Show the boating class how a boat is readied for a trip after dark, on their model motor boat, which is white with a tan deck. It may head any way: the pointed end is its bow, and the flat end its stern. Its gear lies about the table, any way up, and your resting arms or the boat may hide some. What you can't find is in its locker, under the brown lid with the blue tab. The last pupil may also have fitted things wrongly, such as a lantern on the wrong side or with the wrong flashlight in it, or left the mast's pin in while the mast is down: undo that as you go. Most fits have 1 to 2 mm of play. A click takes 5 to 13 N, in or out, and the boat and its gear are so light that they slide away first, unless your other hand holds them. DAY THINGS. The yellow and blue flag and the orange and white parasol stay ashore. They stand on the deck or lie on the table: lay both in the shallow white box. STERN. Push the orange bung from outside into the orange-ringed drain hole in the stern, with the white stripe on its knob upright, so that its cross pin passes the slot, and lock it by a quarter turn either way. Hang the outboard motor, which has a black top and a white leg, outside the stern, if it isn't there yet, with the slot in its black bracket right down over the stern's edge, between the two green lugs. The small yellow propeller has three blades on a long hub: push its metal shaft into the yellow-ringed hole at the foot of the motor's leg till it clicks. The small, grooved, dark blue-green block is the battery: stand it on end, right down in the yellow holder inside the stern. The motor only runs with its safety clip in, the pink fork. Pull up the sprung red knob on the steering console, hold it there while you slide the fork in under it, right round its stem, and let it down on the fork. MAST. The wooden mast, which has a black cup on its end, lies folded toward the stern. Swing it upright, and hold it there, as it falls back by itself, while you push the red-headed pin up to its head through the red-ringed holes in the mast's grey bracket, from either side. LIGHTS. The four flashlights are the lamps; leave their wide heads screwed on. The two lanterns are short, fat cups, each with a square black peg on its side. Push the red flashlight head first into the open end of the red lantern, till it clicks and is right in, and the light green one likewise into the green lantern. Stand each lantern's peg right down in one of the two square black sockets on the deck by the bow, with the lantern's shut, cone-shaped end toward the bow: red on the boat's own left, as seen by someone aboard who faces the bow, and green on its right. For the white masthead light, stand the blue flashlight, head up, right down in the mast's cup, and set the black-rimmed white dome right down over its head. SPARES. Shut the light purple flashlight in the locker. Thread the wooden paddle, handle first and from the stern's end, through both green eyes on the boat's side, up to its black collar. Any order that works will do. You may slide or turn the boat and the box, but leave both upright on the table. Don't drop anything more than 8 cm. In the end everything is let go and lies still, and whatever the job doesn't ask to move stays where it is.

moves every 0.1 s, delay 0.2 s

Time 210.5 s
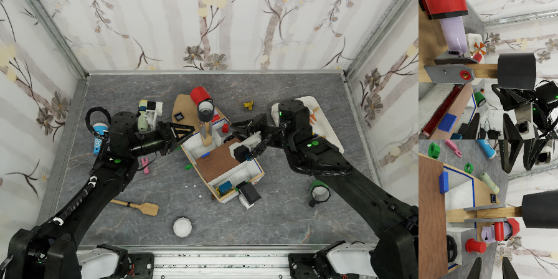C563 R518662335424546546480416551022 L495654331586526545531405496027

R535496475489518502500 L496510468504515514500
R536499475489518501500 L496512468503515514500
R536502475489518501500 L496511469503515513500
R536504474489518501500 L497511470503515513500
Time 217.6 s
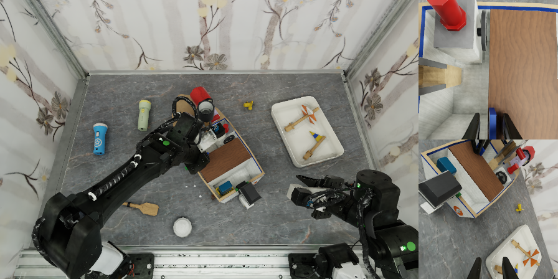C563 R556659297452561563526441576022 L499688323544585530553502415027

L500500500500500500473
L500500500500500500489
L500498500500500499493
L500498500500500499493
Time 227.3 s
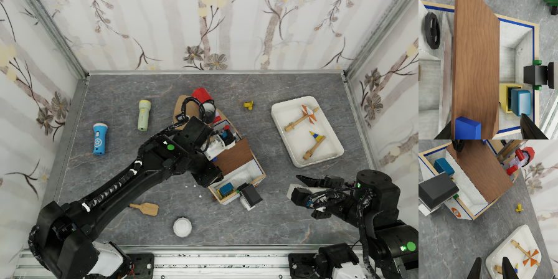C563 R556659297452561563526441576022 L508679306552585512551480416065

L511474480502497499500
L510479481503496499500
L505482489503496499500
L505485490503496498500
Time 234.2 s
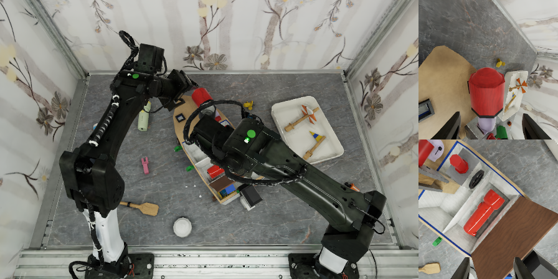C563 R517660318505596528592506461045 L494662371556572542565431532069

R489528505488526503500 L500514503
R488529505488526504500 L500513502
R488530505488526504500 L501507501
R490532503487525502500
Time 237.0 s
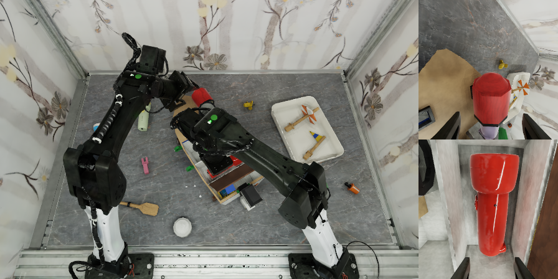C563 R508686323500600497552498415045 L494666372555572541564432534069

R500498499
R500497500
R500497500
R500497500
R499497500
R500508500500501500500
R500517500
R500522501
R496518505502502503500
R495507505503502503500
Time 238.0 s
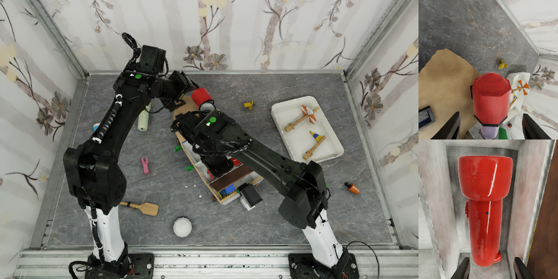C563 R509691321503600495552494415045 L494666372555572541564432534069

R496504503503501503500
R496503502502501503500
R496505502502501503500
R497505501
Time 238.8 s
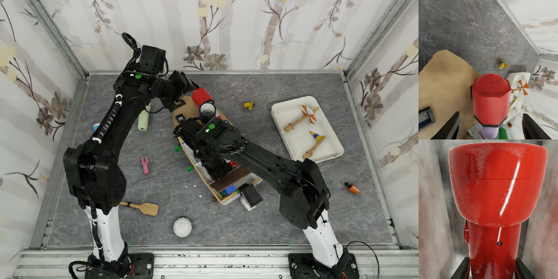C563 R509698323502600497551496414045 L494666372555573541565432534069

R499503499
R499503499
R499503499
R499503499
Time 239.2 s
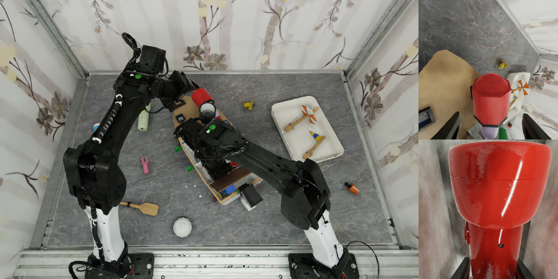C563 R509698323501600498551497414045 L494666372555573541565432534069

R499503499
R499503499
R499503499
R499502499
R500503499
R500502499
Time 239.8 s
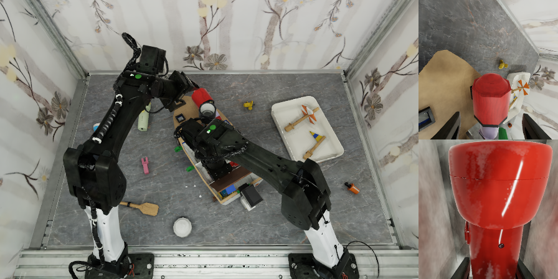C563 R508698323501600498551498414044 L494666372555573541565432534069

R500502499
R500502499
R500502499
R500502499499500500460
R500502499499500499460
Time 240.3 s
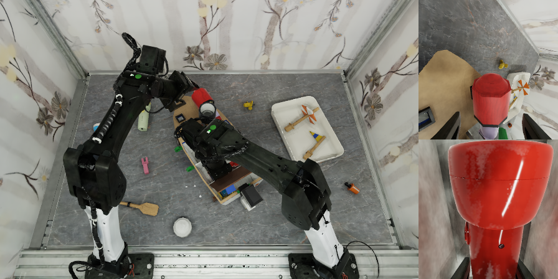C563 R508698323500600498551498414044 L494666372555573541565432534069

R499501500500500500462
R499501500500500500462
R499501500500500500462
R500500500
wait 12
R500485500
R500470499
R501455499
R502445500502499501490
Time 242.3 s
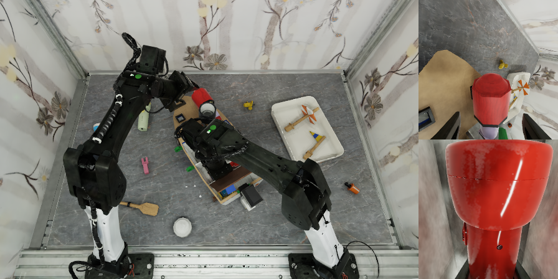C563 R509698322501600497550497414038 L494666372555573541565432534069

R511440495502495501490
R519441489502491501490
R530440484504485502490
R537431482507479505490
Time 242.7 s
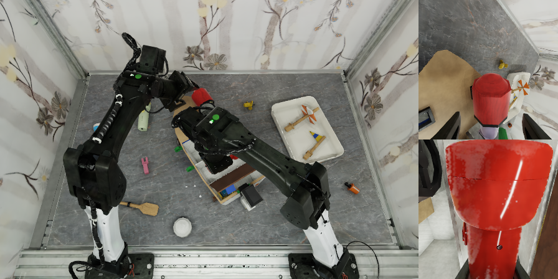C563 R508685323498600498551499414038 L494666372555573541565432534069

R542427482510475507490
R545433483511472507490
R544449484510471504490
R543462486509470501490
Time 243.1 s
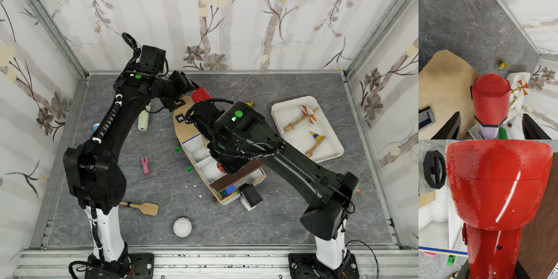C563 R516669318495600501565504424038 L494666372555573541565432534069

R530473492507477500490
R531479491506476500490
R535482490506475499490
R530484491506479500490
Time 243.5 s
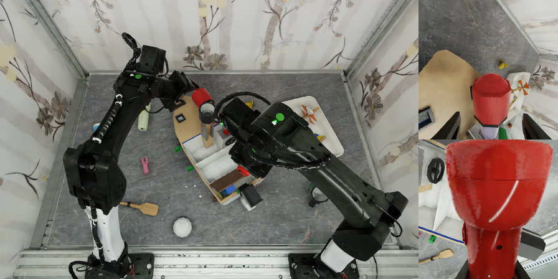C563 R527660313494600504580507441038 L494666372555573541565432534069

R531485490506478500490
R533490488505476499490
R529494490504480498490
R529497490503479499490
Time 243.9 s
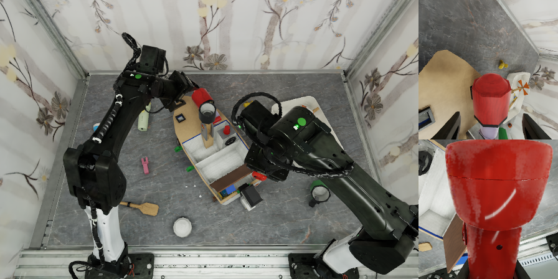C563 R536660308497600502590504457038 L494666372555573541565432534069

R530502489502478498490
R528503490501480498490
R526508493502479500490
R524514496503476501490
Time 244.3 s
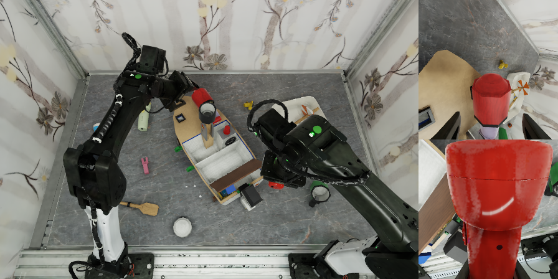C563 R546663303502600497596497473038 L494666372555573541565432534069

R520513498504479502490
R514516505506478503490
R510520511508477505490
R510524512507478505490
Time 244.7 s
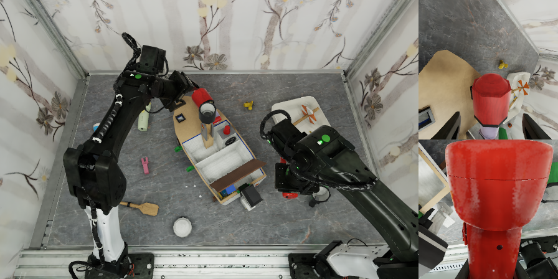C563 R555671298506599492599493490038 L494666372555573541565432534069

R508526515508478505490
R504527519509478506490
R503530520510478506490
R500517519510483506490
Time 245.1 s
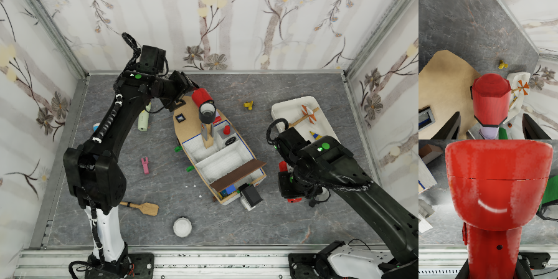C563 R560683297507599490599493508038 L494666372555573541565432534069

R498518521510484506490
R497521524510485506490
R499528522509485505490
R497519520508488504490
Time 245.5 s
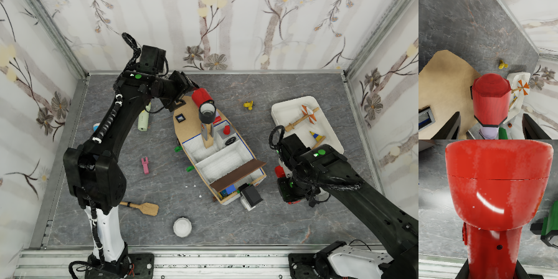C563 R562693298507599492597495522038 L494666372555573541565432534069

R495516521509490504490
R494514521509492505490
R495516518507493504490
R495514517506494503490
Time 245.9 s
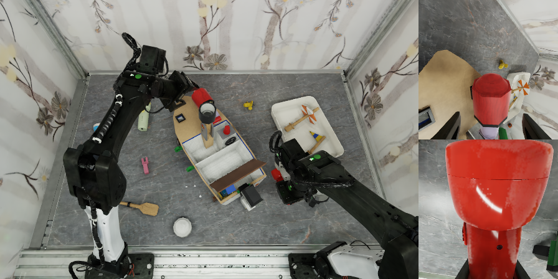C563 R562702300506600494595496531038 L494666372555573541565432534069

R494510517507495503490
R494506516507496503490
R495504514507497503490
R495504513506498503490
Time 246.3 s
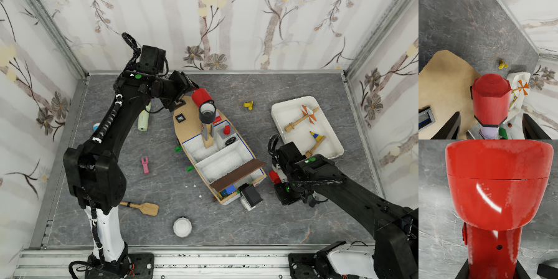C563 R563708301506600494594496534038 L494666372555573541565432534069

R496504512506498503490
R496504512505498503490
R496502512505498503490
R497501510504498502490
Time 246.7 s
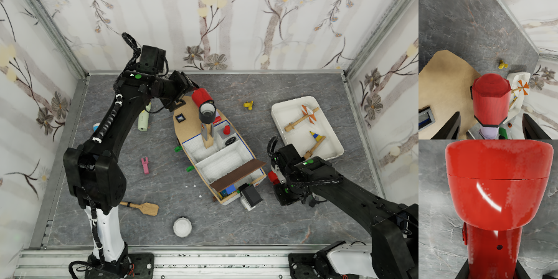C563 R562711301505600496594496534038 L494666372555573541565432534069

R497500507503498502490
R498499506503498501490
R498499505502498501490
R498499505502498501490
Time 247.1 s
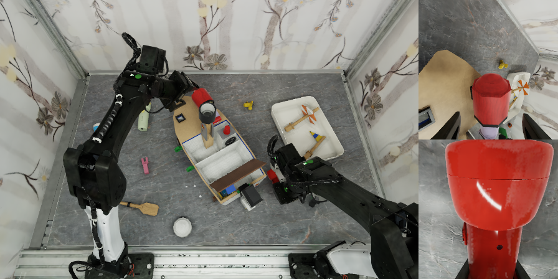C563 R562712303504600498594497534038 L494666372555573541565432534069

R498499504502498501490
R499499503
R499498503
R499498502
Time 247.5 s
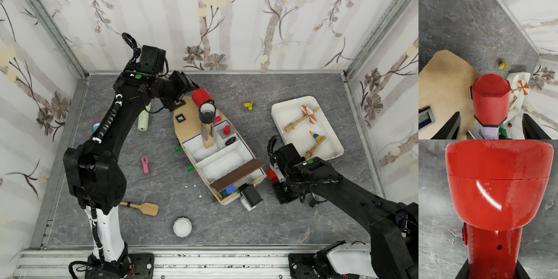C563 R562712303504600499593497535038 L494666372555573541565432534069

R499498502
R499498502
R499498502
R499498501
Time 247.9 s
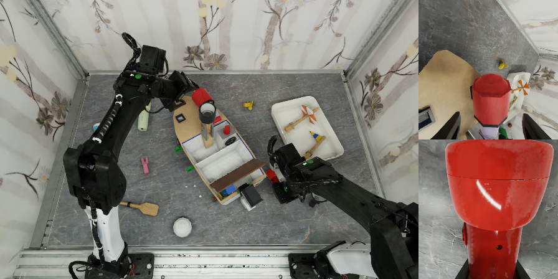C563 R561712304504600499593497536038 L494666372555573541565432534069

R499498501
R499498501
R499498501
R499498501
R500499501
R500500500
R500500500500500500514
R500500500500500500514
R500500500500500500513
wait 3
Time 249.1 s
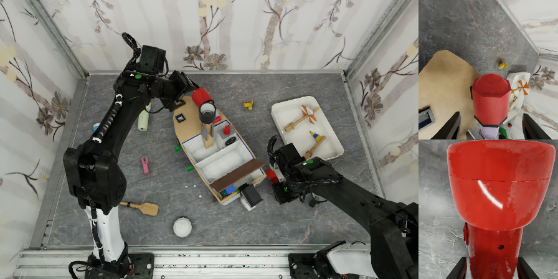C563 R561712304503600499593497536051 L494666372555573541565432534069

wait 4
L506507503
L511513506
L513517509500499499500
L515521509
L512520509
L509519509
L507518508
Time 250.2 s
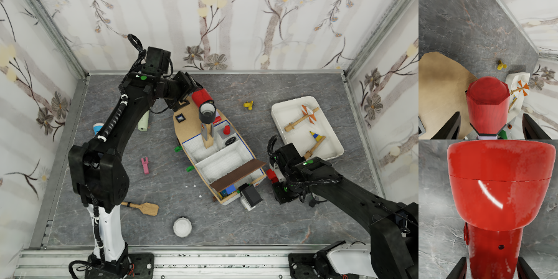C563 R561712304503600499593497536051 L497668374556572541564431533069

L506517507
L507515507
L507514507
L507513507
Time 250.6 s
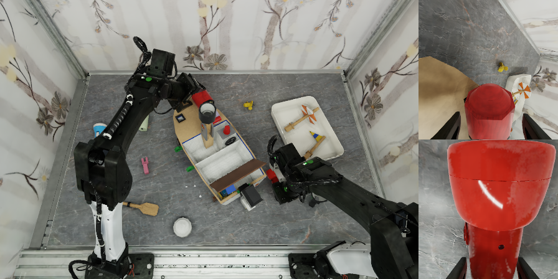C563 R561712304503600499593497536051 L499671375556572541564431533069

L505510506
L503507505
L502504505
L502503505
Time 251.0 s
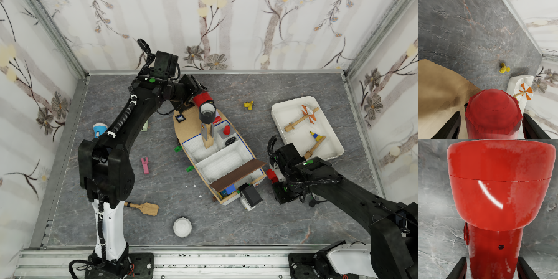C563 R561712304503600499593497536051 L501674376556572541564431534069

L502504504
L502504504
L502504503
L501503502
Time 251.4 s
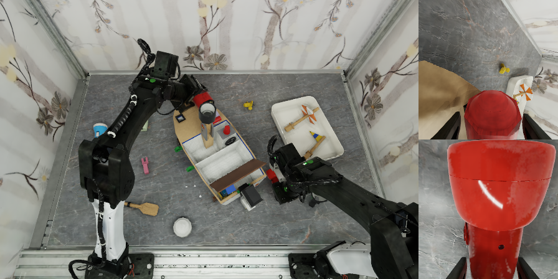C563 R561712304503600499593497536051 L501674376556572541564431534069

hold
hold
hold
L500500500500500500460
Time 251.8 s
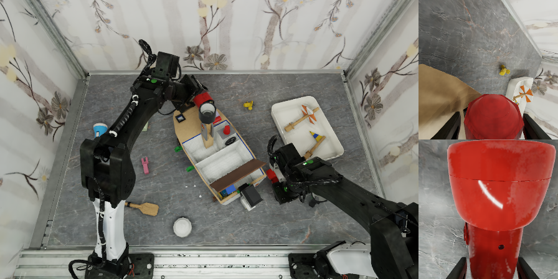C563 R561712304503600499593497536051 L501675377555572542564431535069

L500500500500500500460
L500501499500500500460
L500501499500500500460
L499501499500500500460
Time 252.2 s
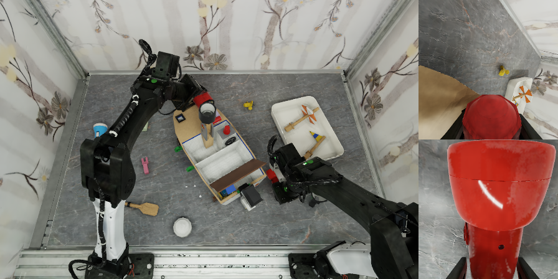C563 R561712304503600499593497536051 L501675377555572542564431534056

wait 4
R501486499 L498486500
R501472498 L496472502
R501458502500499502500 L497461507501498498490
R501452505499498504500 L500455512503497495490
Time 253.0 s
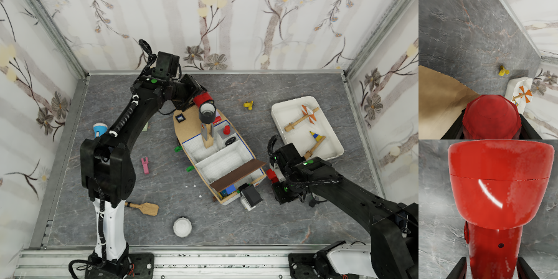C563 R561710304503600499593497536051 L501674377555572542564431535056

R501455506496496508511 L500461521506494491490
R500459505494493511511 L499468528508492488490
R499469501494493511506 L498480525506492488490
R493469501493491513500 L490479526509496488490
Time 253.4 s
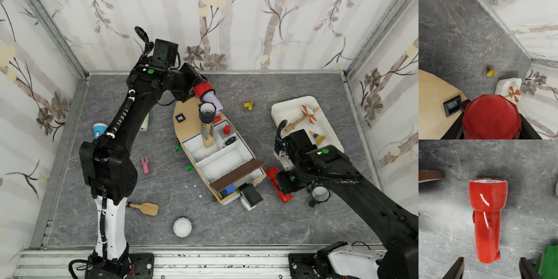C563 R561695309497600504593501536059 L502663381556569546560428534056

R488468501493489516500 L482476524512499487490
R488472502493490515500 L482477520512501488490
R486474501494490516500 L474474510514506492490
R483475498493490516500 L471466500517511495490
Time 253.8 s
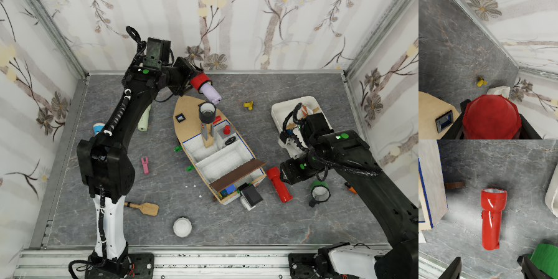C563 R560683313484599502590514541062 L498662388558562553552422534056

R482474499493490516500 L472460493519514497490
R480472499494491517500 L471452483521515500490
R479473497494491517500 L472445476523516502490
R478473496494491518500 L474445470523517503490
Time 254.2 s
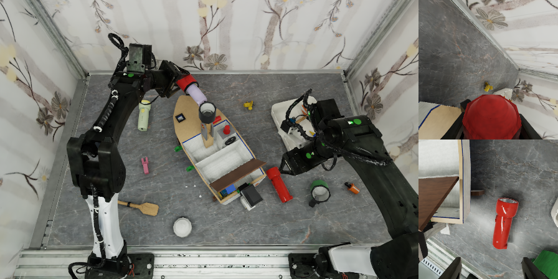C563 R556673316470595499584527547062 L486666389561558553551419529056

R476473495494491518500 L478446466522516504490
R474473494494491518500 L480453461520515505490
R472473493493491518500 L483458457518514506490
R470473492493491519500 L488460454516512505490
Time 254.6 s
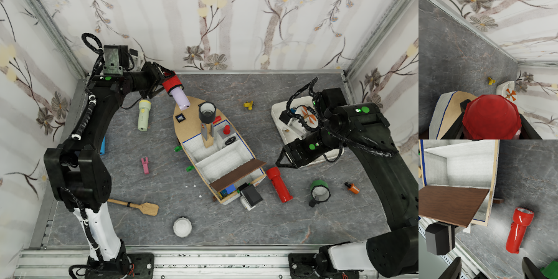C563 R551664316456590495575540553062 L475659382564553555557419512056

R468473490493491519500 L490461452516510505490
R468472489494491519500 L492462451515509505490
R465472487494491520500 L496464450515507505490
R464472487494491520500 L498466451515505505490
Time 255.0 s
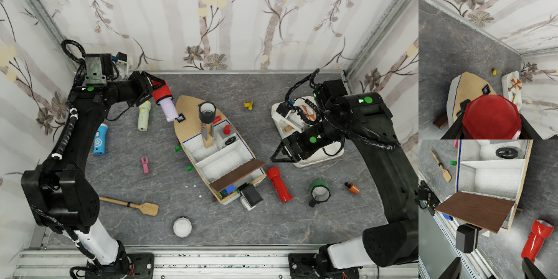C563 R543654316442581490563553557062 L469654366564553556564423499056

R463473487494492520500 L500469451514504505490
R472480490495494515500 L499472469512503503490
R471480490495494515500 L500475471513501503490
R468478489494494516500 L501481467512499503490
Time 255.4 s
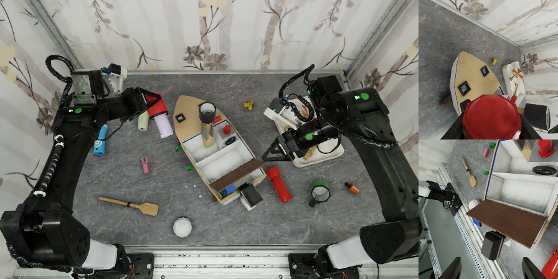C563 R535647313432572485551562560062 L468650352564551558567426492056

R462474488494493518500 L503485458512497503490
R470480491495495514500 L503477470513498502490
R469480492495496515500 L505474473515497500490
R465478491495496516500 L506477472516495498490
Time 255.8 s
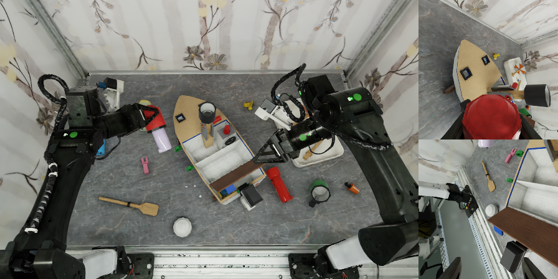C563 R527641309425562479539568562062 L468650341561550561569429490056

R460475488495494518500 L507484464515494497490
R457474484495494519500 L509479464516494493490
R457474482495495519500 L509472470519493490490
R459474481496495518500 L509472475518493488490
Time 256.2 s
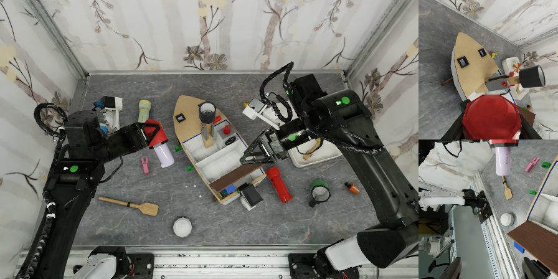C563 R518635306419552474528574561062 L470651329558545568570430487056

R457475482498496517500 L511469478518495485490
R456479484499496515500 L513464480518497481490
R465485489499497512500 L510465487516498483490
R477487496499499509500 L513459486516500481490
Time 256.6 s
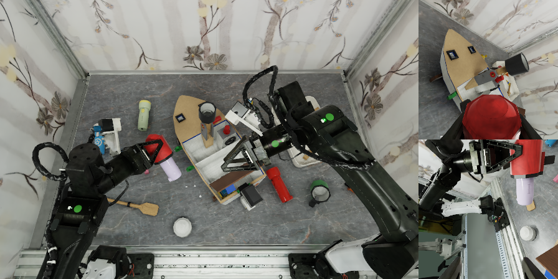C563 R506631300414541468515579560062 L474649319558531575563425482056

R489489501500500507500 L515453484517502479490
R495490501500500505500 L517450480516505477490
R497491499501499504500 L515449480515506478490
R498493498500498504500 L512449483514506480490
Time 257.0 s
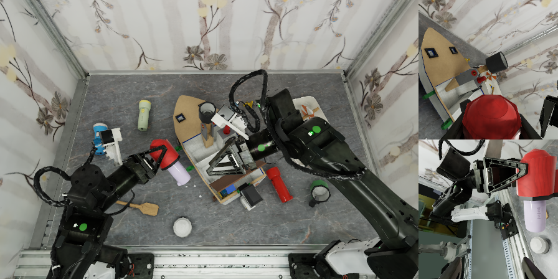C563 R499629298412535467510580559062 L478645313563515576550417475056

R499494497501498504500 L511453485513506483490
R499495498501498503500 L509460487510506486490
R499497498 L507464487509505488490
R500498499 L505466488509505489490
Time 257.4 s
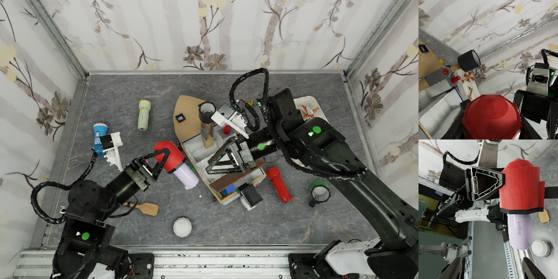C563 R499627298412533467508580559062 L483636308569499573534412466056

L504468488509504491490
L504470489509504492490
L505470488509505492490
L504471488509505492490
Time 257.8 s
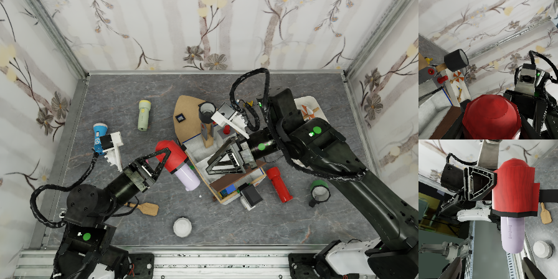C563 R499627298412532466506580559062 L484632307571492570526410464056

L503474489508504493490
L502477490507503495490
L502479491507502496490
L501480492507502497490
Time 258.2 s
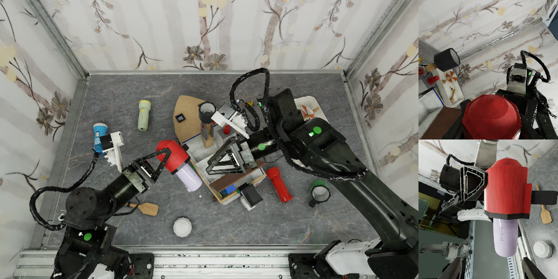C563 R499627298412532466506580559062 L485629305572488569521410462056

L500480492507502497490
L499480493507501497490
L499482493507501498490
L500486495505501498490
